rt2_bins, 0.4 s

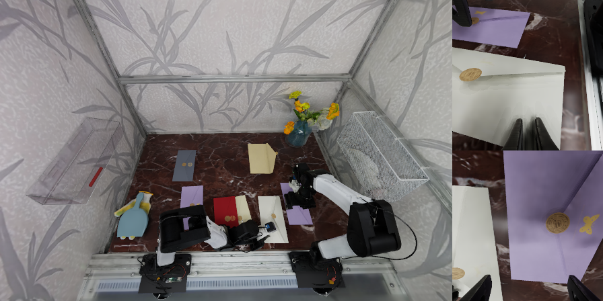R 213 -263 53, -6 5 -100, 4 -100 -5, 78. L 103 -120 15, 19 -80 -57, -97 -23 0, 14. Camera -120 60 886, 63 -1 -78, -2 -100 0

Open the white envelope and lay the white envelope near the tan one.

0 112 166 123 134 123 127 43 125 137 112 141 131 128 218
